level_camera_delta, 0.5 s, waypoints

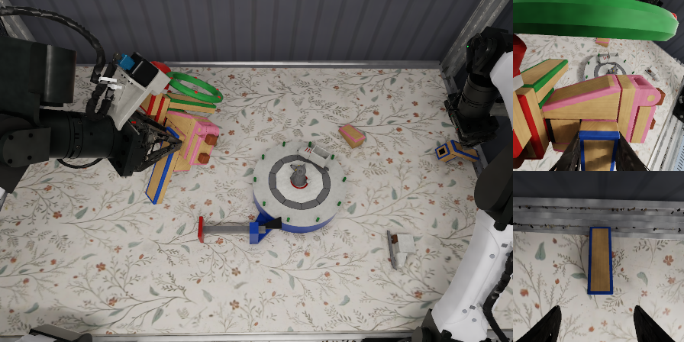R 473 612 444, 30 95 2, 5 1 -100, 67. L -126 425 292, 68 62 39, 62 -22 -75, 31. Camera 709, 1 87 49, 100 -2 0

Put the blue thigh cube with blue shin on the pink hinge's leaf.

R514549497499500501501 L500500500500500500469
